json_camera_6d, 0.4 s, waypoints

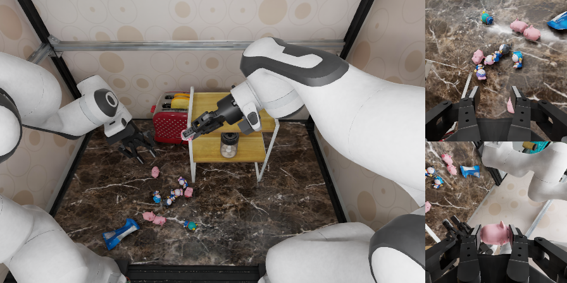R -60 -21 664, -83 50 22, -29 -5 -96, 38. L -250 56 893, 44 76 48, -88 46 8, 43. Camera 892, 0 -64 -77
{"right": {"position": [-0.060, -0.021, 0.664], "rotation": [0.471, 0.863, -0.183, -0.286, -0.047, -0.957], "gripper": 0.038}, "left": {"position": [-0.250, 0.056, 0.893], "rotation": [0.163, 0.458, -0.874, -0.885, 0.460, 0.076], "gripper": 0.043}}

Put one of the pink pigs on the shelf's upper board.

{"right": {"position": [-0.026, -0.109, 0.691], "rotation": [0.802, 0.564, -0.195, -0.360, 0.198, -0.912], "gripper": 0.000}, "left": {"position": [-0.252, 0.087, 0.979], "rotation": [0.173, 0.731, -0.660, -0.984, 0.158, -0.083], "gripper": 0.043}}
